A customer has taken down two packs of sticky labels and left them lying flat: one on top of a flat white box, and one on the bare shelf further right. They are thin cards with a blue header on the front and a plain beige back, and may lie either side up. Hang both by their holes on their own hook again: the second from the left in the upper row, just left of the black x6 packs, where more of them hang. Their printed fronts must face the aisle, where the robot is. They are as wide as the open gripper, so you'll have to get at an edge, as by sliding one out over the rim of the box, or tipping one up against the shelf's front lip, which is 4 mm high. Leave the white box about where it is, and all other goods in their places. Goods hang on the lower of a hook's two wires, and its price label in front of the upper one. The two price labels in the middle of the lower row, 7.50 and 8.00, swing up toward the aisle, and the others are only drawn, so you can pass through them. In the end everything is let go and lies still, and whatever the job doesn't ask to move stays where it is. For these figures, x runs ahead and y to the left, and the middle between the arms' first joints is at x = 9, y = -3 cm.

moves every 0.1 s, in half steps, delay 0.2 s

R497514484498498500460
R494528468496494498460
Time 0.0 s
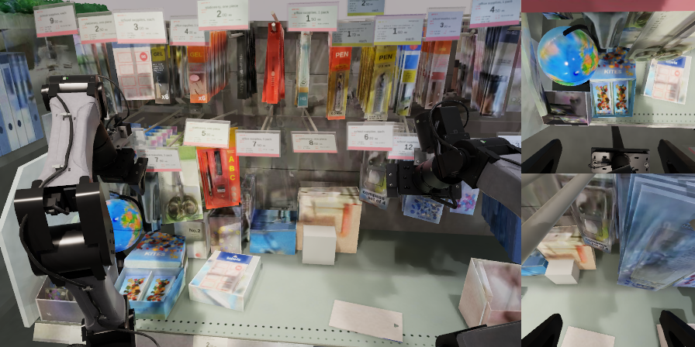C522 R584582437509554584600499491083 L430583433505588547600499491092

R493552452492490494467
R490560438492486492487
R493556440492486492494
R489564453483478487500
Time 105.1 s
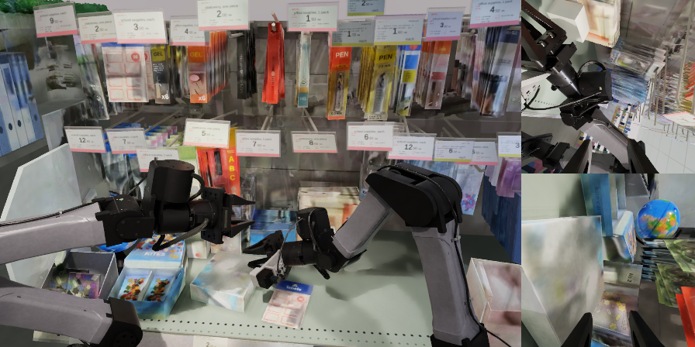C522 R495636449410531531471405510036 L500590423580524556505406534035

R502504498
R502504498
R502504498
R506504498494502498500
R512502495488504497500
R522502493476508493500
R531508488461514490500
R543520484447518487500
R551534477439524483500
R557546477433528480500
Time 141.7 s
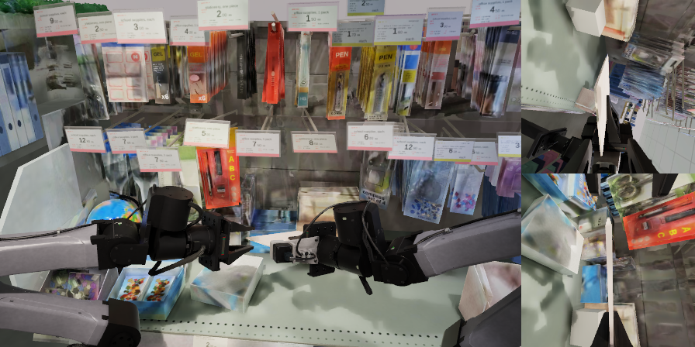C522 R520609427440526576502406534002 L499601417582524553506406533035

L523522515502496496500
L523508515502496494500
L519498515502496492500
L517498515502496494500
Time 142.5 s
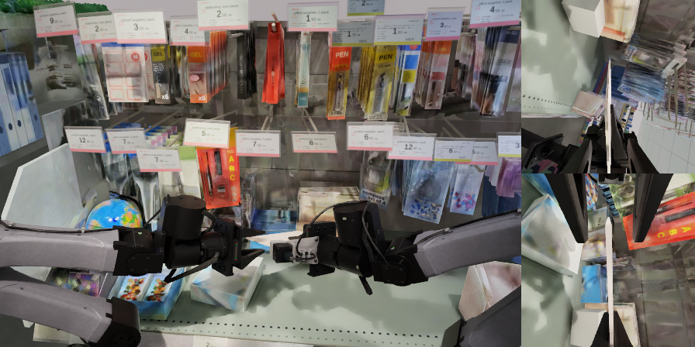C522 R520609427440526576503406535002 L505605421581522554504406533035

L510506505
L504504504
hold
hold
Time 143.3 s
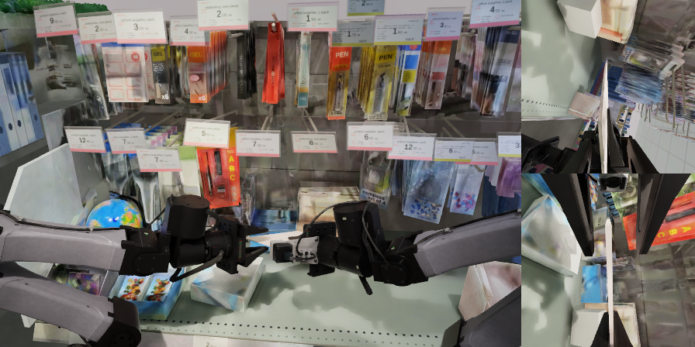C522 R520609427440526576503406535002 L506605422581521555502405532035

hold
hold
hold
L500502500500500500465
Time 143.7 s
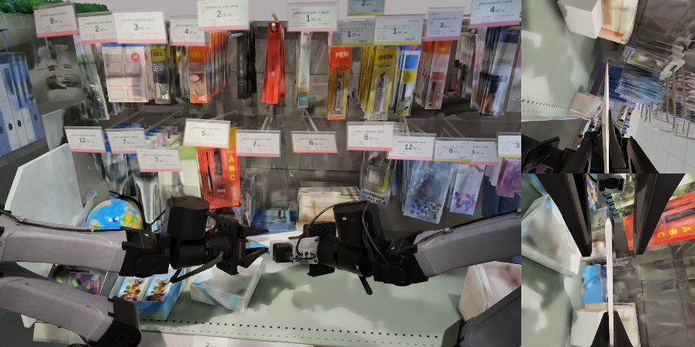C522 R520609427440526576503406535002 L506606422581521554502405532035

L500502500500500500465
L500502500500500500486
hold
hold
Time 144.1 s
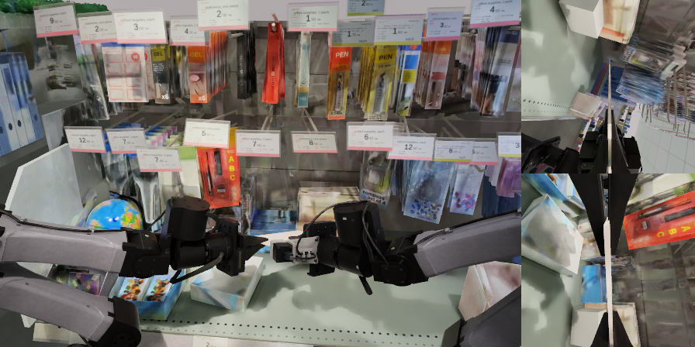C522 R520609427440526576503406535002 L506607421581521554503406533002

hold
L500496502
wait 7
L500496500
hold
hold
hold
hold
hold
L500496500
hold
R504498494500498498535
R509496487500500498535
R526486466502500500522
R541468446
R542468456504502506500
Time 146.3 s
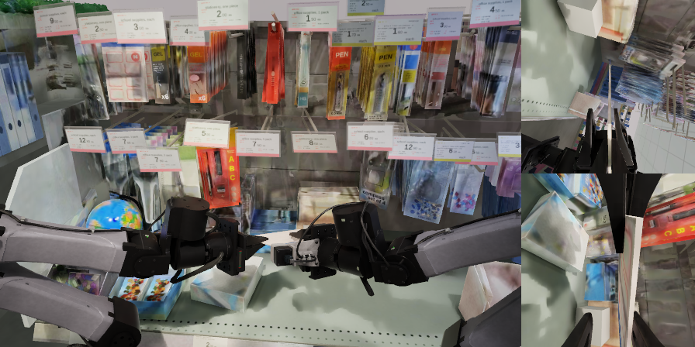C522 R520611425440530574499407537036 L507606422582520554502405532002

R546474459502506504500
R550490461500508500500
R552494465498508500500 L500502500519504515498
R555488479500510502500 L500502500538508528498
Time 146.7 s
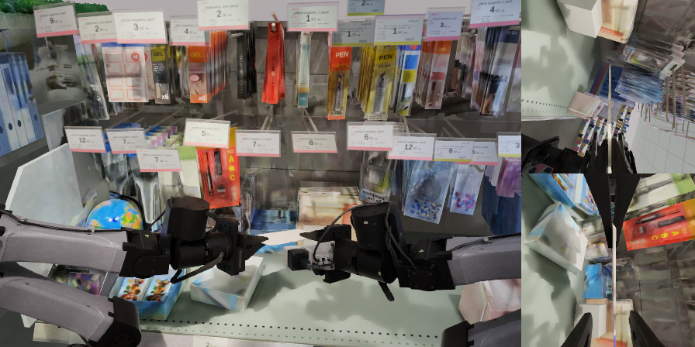C522 R527606414437527573499406534036 L507606422582520554503405531002

R558488491498512502500 L500502500571518550498
R560492491498510502500 L498502500598524569498
R557492489498508502500 L498502500617528581498
R553494489500506502500 L498502500627530587498
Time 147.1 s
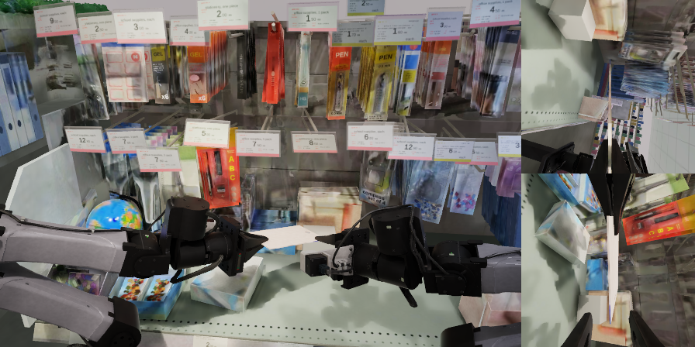C522 R533604411438527574500406534036 L507606422582520554521402506002

R544500493498506500500 L500504500631532591498
R536500496498506500500 L500504500634532593498
R526500499 L500502500634532593498
R520496499 L498502500634532593498
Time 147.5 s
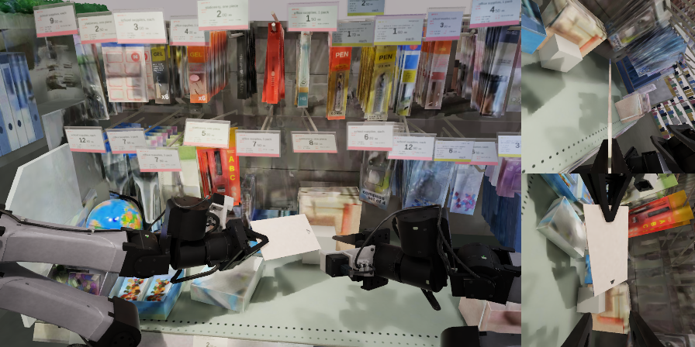C522 R540603409438526574501406534036 L507606421582520554552434446002

R514490501502504506500 L498500500629532591498
R510486503502504508500 L498502502625530587498
R506484506502504508500 L500478492601524554498
R504486506502504508500 L501454482575522522498
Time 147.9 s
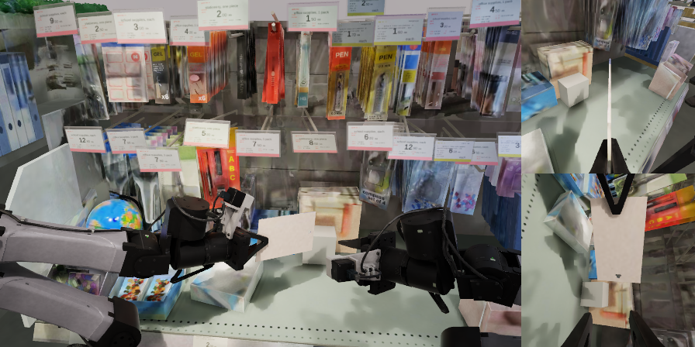C522 R542604408439528574499406535036 L507606421582520554554504416002

R504484506502504508500 L500432470558522495498
R504484506503504510500 L498414460551524479498
R504484506503504510500 L493416454549522473498
R502486504502502508500 L491420450546522471498
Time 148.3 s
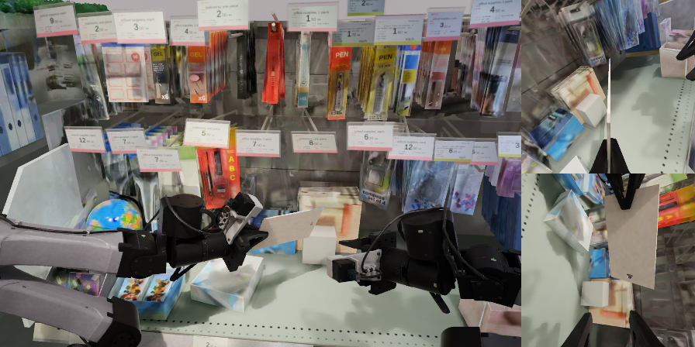C522 R543604408439528574499406535036 L506598420585508552546537419002

R498490502500502506500 L485420449546520469498
R496490502 L479418449546518469498
R496490500 L469416454548512469498
R496490500 L463418456548508469498
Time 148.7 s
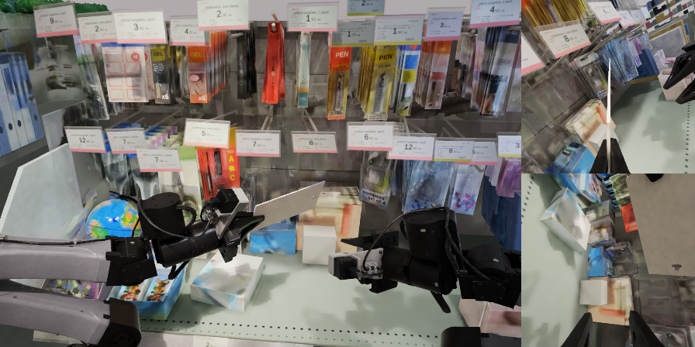C522 R543603408440527575501406535036 L504586415588484544546549426002

R498492500 L456424464548502471498
R498494502 L450426471549496473498
R500496502 L449436479547488477498
L443440487545482479498
